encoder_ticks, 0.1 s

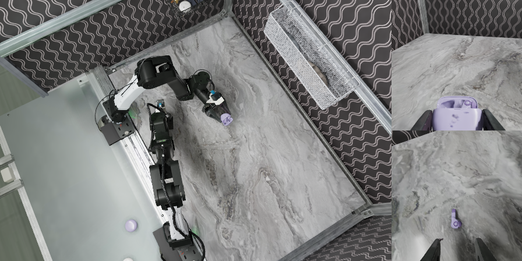R joints 73 123 68 20 2 8, 176 219 48, 29 77 -56, 91 -41 -11, 34. L joints -14 129 54 64 65 8, 404 53 81, 20 -97 -10, -98 -20 3, 49. Camera 84 -261 1238, 15 26 -95, 87 -50 0
2877,3444,2823,2277,2072,2141,34,1885,3514,2664,2781,2789,2144,49

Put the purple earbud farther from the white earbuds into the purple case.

2893,3492,2859,2291,2119,2171,35,1885,3514,2664,2781,2789,2144,6
